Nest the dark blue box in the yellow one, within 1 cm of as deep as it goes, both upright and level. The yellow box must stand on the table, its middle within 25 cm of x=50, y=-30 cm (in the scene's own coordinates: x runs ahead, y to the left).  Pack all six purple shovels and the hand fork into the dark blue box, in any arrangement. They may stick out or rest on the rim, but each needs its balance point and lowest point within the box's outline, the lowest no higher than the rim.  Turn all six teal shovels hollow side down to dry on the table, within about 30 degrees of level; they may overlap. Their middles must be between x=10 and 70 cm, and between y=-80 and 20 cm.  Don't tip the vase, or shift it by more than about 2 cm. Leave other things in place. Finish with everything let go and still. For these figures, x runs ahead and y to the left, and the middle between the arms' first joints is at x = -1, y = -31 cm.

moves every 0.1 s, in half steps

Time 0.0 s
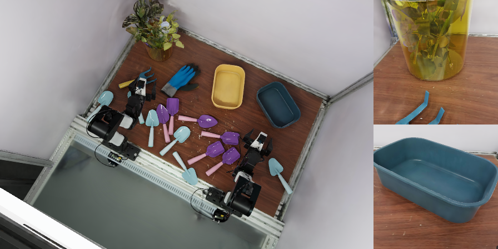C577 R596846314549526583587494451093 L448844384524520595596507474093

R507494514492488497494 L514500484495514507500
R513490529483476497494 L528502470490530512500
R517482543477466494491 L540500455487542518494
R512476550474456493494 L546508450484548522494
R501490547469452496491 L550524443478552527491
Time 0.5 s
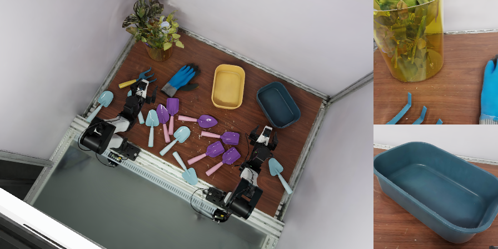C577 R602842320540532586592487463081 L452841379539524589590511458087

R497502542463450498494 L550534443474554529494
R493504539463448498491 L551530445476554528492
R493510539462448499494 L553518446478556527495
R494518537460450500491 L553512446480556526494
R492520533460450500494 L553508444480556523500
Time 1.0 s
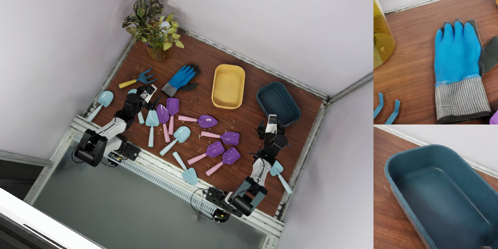C577 R606837330519546587597478491067 L461845370558543570571517431076

R491516531460450500491 L551506441480556523494
R492514529460450500494 L552506438480556523495
R493512526461450502491 L551502436482556522493
R490514521461450502494 L552500434483558520495
R491514518462452504491 L550502435481558521494
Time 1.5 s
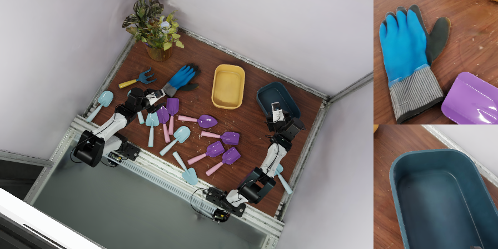C577 R611834340500562578594474521053 L469846361568558544544516412066

R488514515460452505493 L547504434481558521500
R480518501470464506500 L547502434481558521494
R472522485478474509500 L546500432481556521495
R464526473484484513500 L541500435482554518493
R474516484490488512500 L535498440483548515495
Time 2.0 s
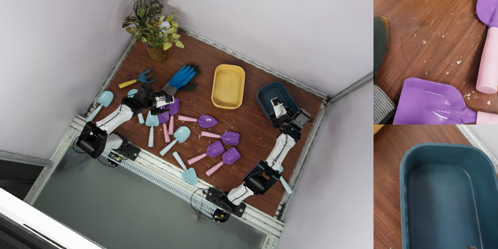C577 R611835342490573568590477538048 L478848352568571515513509401056

R480508492496492509500 L527496446486540512500
R485504496497494508500 L518494460488530508500
R488502499498496505500 L516492465491526505500
R494502501 L516490470491522505500
L519490470492522502500
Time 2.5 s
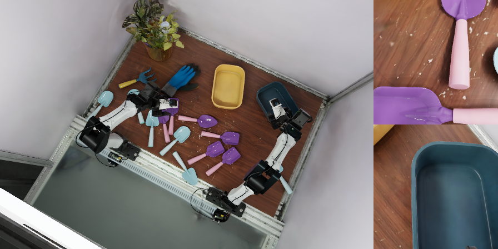C577 R609836341485574566589481541048 L480849347564577501497504400055

L521488471492522502500
L520488472492522502500
L520486472490522503500
L515486477491518500500
L512486480493514499500
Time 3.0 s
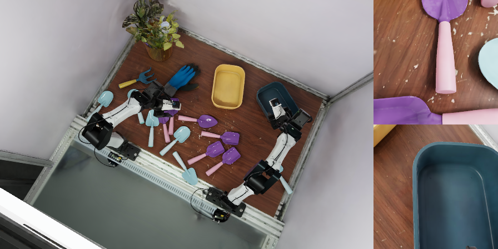C577 R609836341485574566589481541048 L483849344561579493488501401055

L509488482495510498500
L509486487496508496500
L511486490497506495500
L509484491497506495500
L509486491497506495500
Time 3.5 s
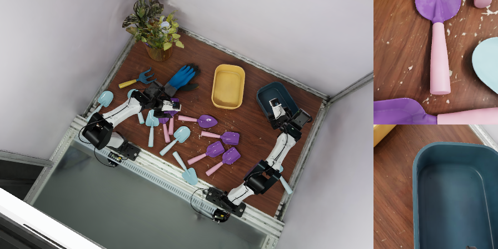C577 R609836341485574566589481541048 L483848343561579491486500401055

L506490495
L504496496
hold
hold
hold
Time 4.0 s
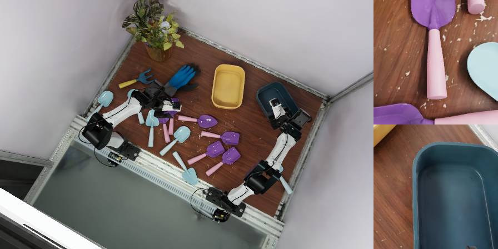C577 R609836341485573566589481541048 L484847342562577489484499401055

hold
R491518505500498500500 L517510498501498502500
R483536506500494500500 L536520495
R475556508500492500500 L551530499501494502500
R466572508497490504500 L555532508503490501500
R467576510497490504500 L556532514506486499500
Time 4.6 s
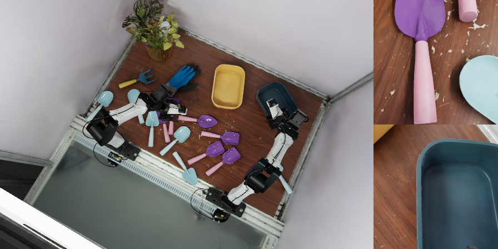C577 R607843343484573566588481543048 L491852338561578484480496402055

R472572512501492502500 L557530516508484498500
R482568509502494499500 L558530518508484498500
R488568508503494501500 L556532519506484499500
R496566509503496501495 L550540520506484499500
R499568507503496501495 L547542523508486498500
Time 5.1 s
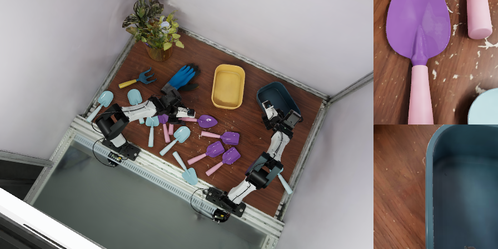C577 R606856345482574565587481545044 L501860337560579485483495402055

R497554504501496502490 L533546526509488495500
R498540501501496502492 L522552525509488495500
R496522500501496502482 L512542523509488495500
R492512497501496502482 L502538517508490498500
R491508496501496502482 L497526513506492499491
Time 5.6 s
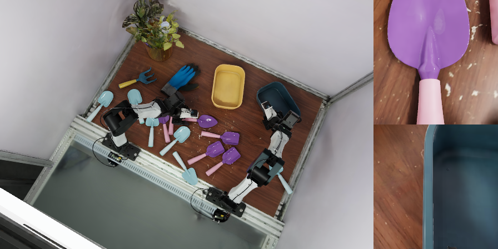C577 R607861346482573566587480546018 L505867338562578488485497401053

R490508494499498503485 L496516511506492499491
R490510494499498503488 L494514510505492502482
R490510494499498503492 L490516507504492503482
R492510493499498503495 L490516507504494503482
R492508493499498503495 L490516507504494503482
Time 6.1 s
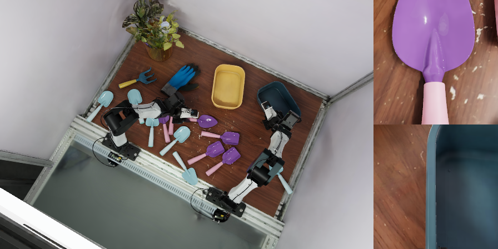C577 R607861346482572567586479546008 L506868339563577490486499401023

R491508491 L491514505502494504483
R494508492 L491510505502496504486
R494508492 L490510503500496504491
R494508492495500503493 L489510501501498506491
R494508492495500503493 L491510500500498504491
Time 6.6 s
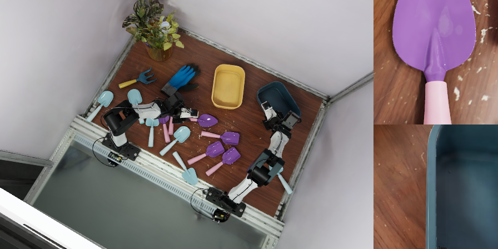C577 R607861346481572567586479546008 L506868340564576491487500401021

R494508492 L490510498
R496476493498500501493 L491510500
R497446495500500500493 L490510498499498507490
R497418495504500498493 L490510498499498507490
R501374502508502494493 L488464504498494505490
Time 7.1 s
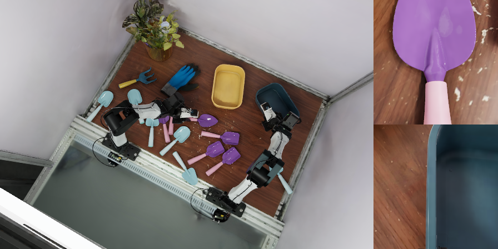C577 R604859342478575563587486548007 L506868340564577492488500401021

R510336511517502489493 L488418508499488503490
R518346522521502485493 L490420507499488503490
R514328533527504482493 L503394523501478493490
R506322535528506484493 L510382538501466484490
R505352533524506486493 L512398532503472483490
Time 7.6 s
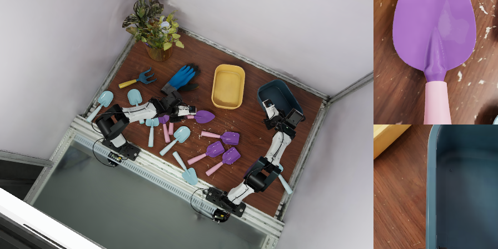C577 R603843343479573565587484547007 L501859341560580500501499400021

R488372542524510486493 L514396538504466480490
R472396548522516487493 L514398545504460478490
R459414556521520487493 L513394552503452476490
R456420560523522488493 L513386556506448472490
R466422562525526487493 L515390560506446472490
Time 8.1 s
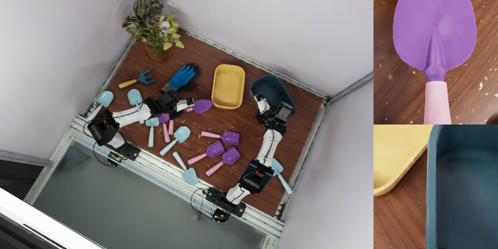C577 R590838347482575564589485543007 L499849348560578517528500404021

R474418564528530488493 L513394561509444473490
R478412567529530487493 L511402562509444473490
R475408571531530486493 L508406561508444471490
R473406572532530488493 L511410557510444470490
R473406572532530488493 L512410559512444470490
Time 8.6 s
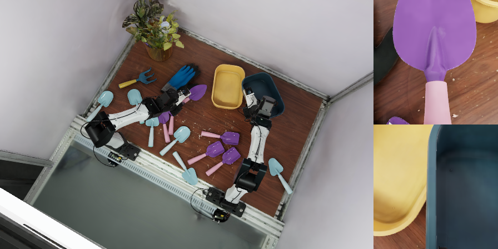C577 R578839354490577563593485533007 L495844356553576539559500420021

R473406572533532490493 L515414560512444467490
R473406572533532490493 L515418564514442466490
R473406574534532492493 L513426565516442465490
R473406579536532491493 L515436566515442468490
R473404585537532493493 L515446564515442468490
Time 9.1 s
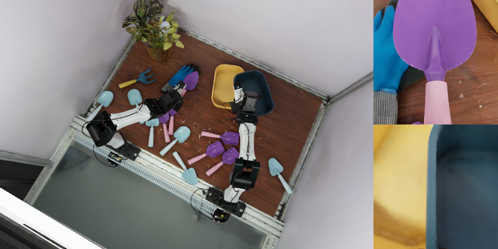C577 R565838359498577563596484523007 L492842364540571558583499445021

R471408589535534494493 L515448564515442468490
R470416587534534496493 L512448563515442468490
R468422583532534497493 L511446566515442468490
R467424577530534498493 L515444553514458470490
R467424577530534498493 L518444536513474473490
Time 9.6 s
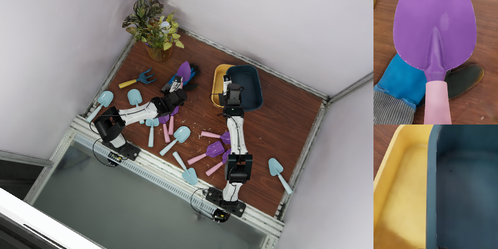C577 R552837368507575565598482510007 L490843373522567571597494475021

R465426573529534499493 L520446521512486478490
R464426572529534499493 L522446518512492480490
R469428567529532499493 L526448516511496481490
R475430562526530498493 L528450515509500482490
R485432555526528498493 L525454514508500485490
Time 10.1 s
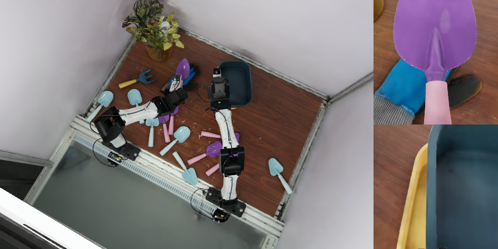C577 R541836375513575565598482501007 L492839374523563574597490478021

R499432547526524498493 L517468507506500490490
R503434541526522498493 L508482503504500494490
R503434541526522498493 L502494499
R500432545526520498493 L499496498
R496432545527518500493
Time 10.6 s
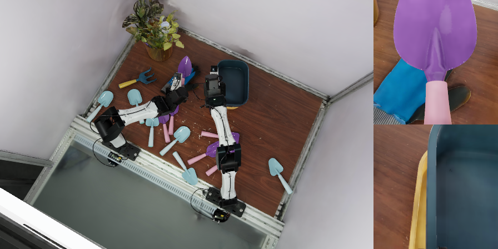C577 R538836377518575564598482494007 L494837375525561575597487478021

R497432542527516500493
R498432541526516498493
R497432544526516498493
R503434541526516498493
R506436535526514498493
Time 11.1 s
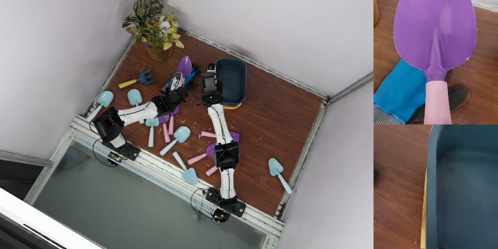C577 R535836379519575563598482491007 L494836375526560575597487478021

R512436532526512498493 L497504499
R514436533526512498493 L497504499
R513434534526512498493 L497504499
R513434534528512497493 L497504499
R511440530526510498493 L497504499
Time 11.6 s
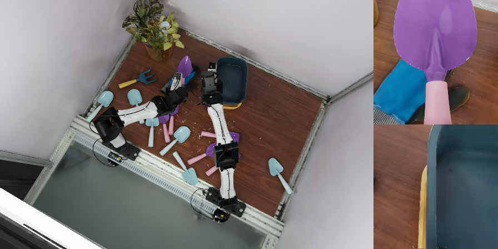C577 R536833381522572566597481488007 L494836375526560575597487478021

R505456524520506499493 L497504499
R502466517513504500493 L497504499
R499474512510500502493 L497504499
R496484506507500501493 L497504499
L497504499
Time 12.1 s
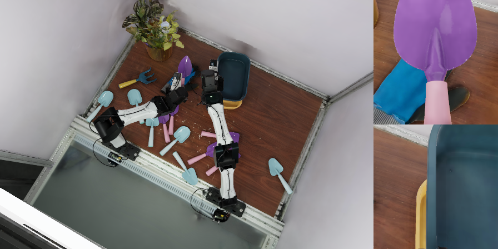C577 R537827384524566571597482483007 L494836375526560575597487478021

R498502496 L497504499
R500504496
R502506495
R502504495
R500502496
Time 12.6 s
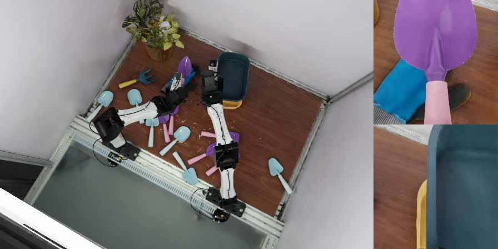C577 R537829384524567570597482484007 L493836375526561575597487478021

R501496497
R501494497
R499494498
R501494497
R499494498
R499494498
R504514498496498502493
R505536497492498502493
R506554499487496502493
R505566502487496502493
